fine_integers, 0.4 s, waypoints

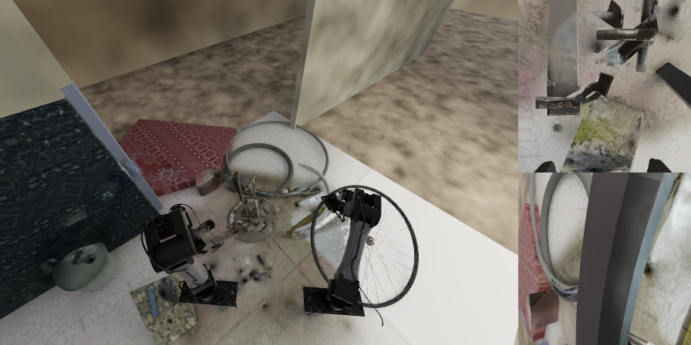R 535 -305 240, 69 43 -58, -35 -51 -79, 20. L 175 332 354, -2 -5 -100, -65 -75 5, 59. Camera -120 32 1276, 62 4 -78, 6 -100 0
53463,-30500,24050,-21184,8569,-6951,1950,17503,33227,35443,28928,-10783,28,5943

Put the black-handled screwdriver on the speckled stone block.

49440,-27370,18022,-22477,7833,-6090,0,19789,29746,38013,27883,-14063,-424,6310
